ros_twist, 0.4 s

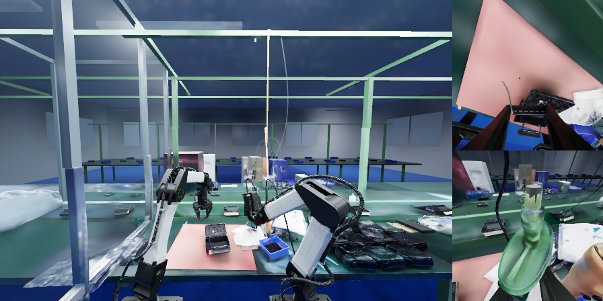R 349 -168 188, 93 -24 -27, -24 -97 1, 24. L 373 135 122, 6 -1 -100, 51 -86 4, 52. Camera -417 4 562, 100 -1 -6, -1 -100 0

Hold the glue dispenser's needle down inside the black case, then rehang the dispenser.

right_twist: {linear: {x: -0.062, y: 0.135, z: 0.033}, angular: {x: 0.02, y: -0.01, z: 0.57}}
right_gripper: {position: 0.000}
left_twist: {linear: {x: 0.067, y: 0.056, z: -0.104}, angular: {x: -0.03, y: 0.13, z: 0.22}}
left_gripper: {position: 0.046}
